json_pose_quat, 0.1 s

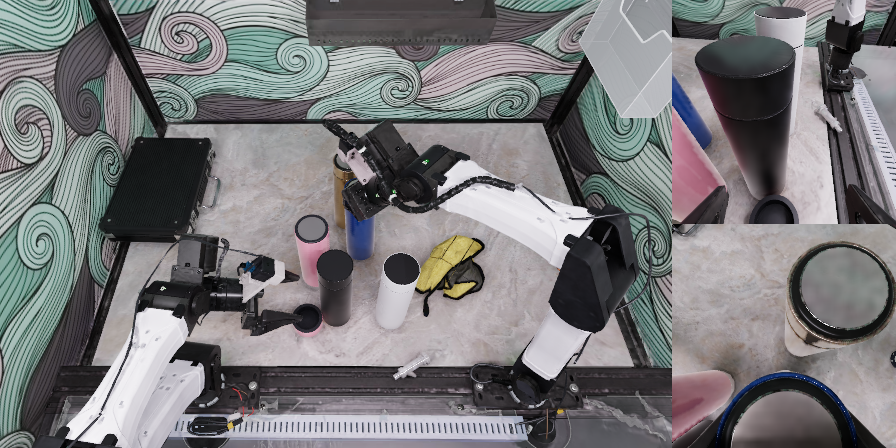R 322 9 204, 46 36 -82, 61 -79 0, 64. L 122 134 166, 10 -93 -34, -99 -12 2, 77. Camera -176 46 858, 55 1 -83, 1 -100 -1
{"right": {"position": [0.322, 0.009, 0.204], "rotation": [0.098, -0.901, -0.310, -0.288], "gripper": 0.064}, "left": {"position": [0.122, 0.134, 0.166], "rotation": [0.387, 0.616, -0.540, 0.423], "gripper": 0.077}}

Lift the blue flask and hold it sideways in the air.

{"right": {"position": [0.309, -0.002, 0.266], "rotation": [0.158, -0.902, -0.258, -0.309], "gripper": 0.048}, "left": {"position": [0.122, 0.133, 0.210], "rotation": [0.470, 0.649, -0.434, 0.412], "gripper": 0.078}}
